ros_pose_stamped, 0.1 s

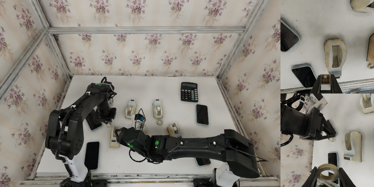R 197 142 181, 60 62 -51, 2 -64 -76, 36. L 294 213 108, -8 -7 -99, -10 -99 8, 17. Camera -135 59 870, 64 -2 -77, -1 -100 1
right_pose: {position: {x: 0.1969, y: 0.1418, z: 0.1806}, orientation: {x: -0.859, y: 0.125, z: -0.290, w: 0.402}}
right_gripper: {position: 0.0358}
left_pose: {position: {x: 0.2939, y: 0.2134, z: 0.1080}, orientation: {x: 0.997, y: -0.054, z: -0.038, w: 0.037}}
left_gripper: {position: 0.0165}

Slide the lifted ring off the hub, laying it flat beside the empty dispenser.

right_pose: {position: {x: 0.1681, y: 0.1594, z: 0.1195}, orientation: {x: -0.946, y: -0.015, z: -0.233, w: 0.226}}
right_gripper: {position: 0.0254}
left_pose: {position: {x: 0.3113, y: 0.2575, z: 0.0671}, orientation: {x: 0.982, y: -0.190, z: -0.008, w: 0.001}}
left_gripper: {position: 0.0015}
